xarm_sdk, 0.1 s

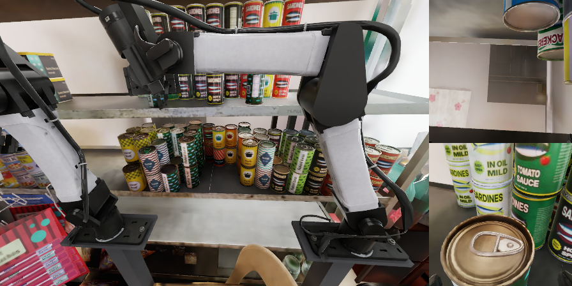R 218 202 359, 92 35 -20, 35 -94 -1, 82. L 110 578 219, 83 -4 -55, 2 100 -4, 92. Camera -245 -5 407, 89 8 -46, 7 -100 -3
right.set_servo_cartesian([217.6, 201.6, 359.3, -176.9, -78.4, 17.5])
right.set_gripper_position(759)
left.set_servo_cartesian([110.2, 578.0, 218.6, -175.8, 56.3, -177.5])
left.set_gripper_position(849)

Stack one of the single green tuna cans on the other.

right.set_servo_cartesian([223.8, 210.6, 338.7, -184.0, -76.6, 26.3])
right.set_gripper_position(764)
left.set_servo_cartesian([110.2, 577.8, 218.7, -175.8, 56.3, -177.5])
left.set_gripper_position(850)
